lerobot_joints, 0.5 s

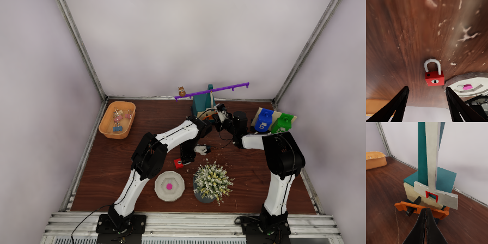R joints 14 114 59 37 -19 -13, 510 -119 116, 79 53 -30, 59 -80 12, 0. L joints -44 129 109 -80 -9 39, 297 47 58, -1 24 -97, -100 -9 -1, 70. Camera -147 63 894, 62 -1 -79, 0 -100 2
{"right_j1.pos": 14.3, "right_j2.pos": 114.1, "right_j3.pos": 58.9, "right_j4.pos": 37.2, "right_j5.pos": -19.4, "right_j6.pos": -13.4, "right_grip.pos": 0, "left_j1.pos": -44.3, "left_j2.pos": 128.8, "left_j3.pos": 109.4, "left_j4.pos": -80.5, "left_j5.pos": -9.0, "left_j6.pos": 39.4, "left_grip.pos": 75}

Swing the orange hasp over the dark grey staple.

{"right_j1.pos": 15.6, "right_j2.pos": 118.4, "right_j3.pos": 60.9, "right_j4.pos": 40.2, "right_j5.pos": -15.0, "right_j6.pos": -10.6, "right_grip.pos": 0, "left_j1.pos": -44.3, "left_j2.pos": 128.8, "left_j3.pos": 109.4, "left_j4.pos": -80.4, "left_j5.pos": -9.0, "left_j6.pos": 39.4, "left_grip.pos": 76}
